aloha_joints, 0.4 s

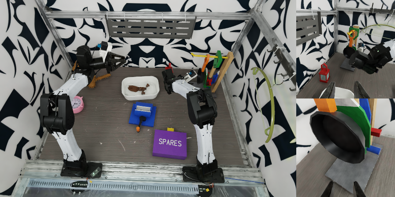R joints 21 126 92 -29 64 71, 504 -274 129, 51 -77 -38, -86 -48 -18, 25. L joints -4 108 85 19 70 1, 467 114 338, 28 -96 -2, -96 -28 2, 28. Camera -169 -36 925, 56 2 -82, 4 -100 0
[-0.066, 1.879, 1.483, 0.338, 1.221, 0.026, 0.31, 0.366, 2.195, 1.614, -0.501, 1.121, 1.239, 0.28]

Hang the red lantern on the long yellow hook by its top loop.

[-0.066, 1.879, 1.483, 0.338, 1.221, 0.026, 0.31, 0.371, 2.118, 1.349, 0.287, 0.824, 0.502, 0.29]
